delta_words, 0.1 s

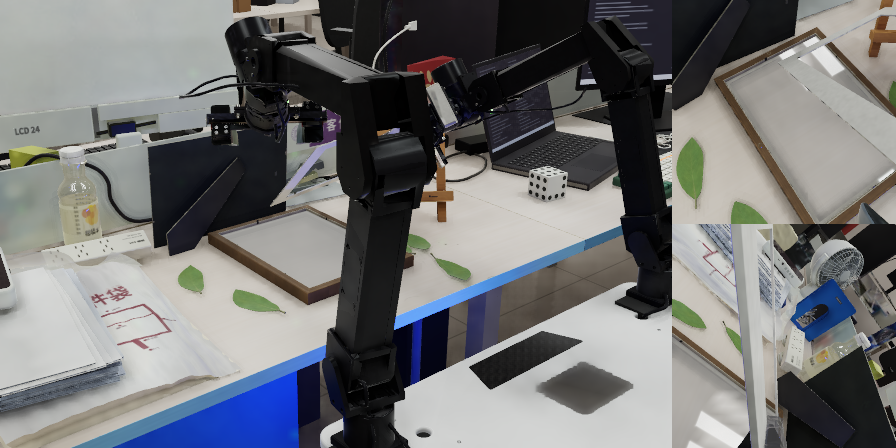R 89 413 1377, -85 17 -50, -44 -77 47, 2. L -103 354 1171, -8 64 76, 99 0 10, 88. Camera 627, 0 39 92, 100 0 0

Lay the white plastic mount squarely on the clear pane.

R left 13 down 17 near 5 tipaway 10 ccw 5 tipleft 3 close 2 L tipaway 0
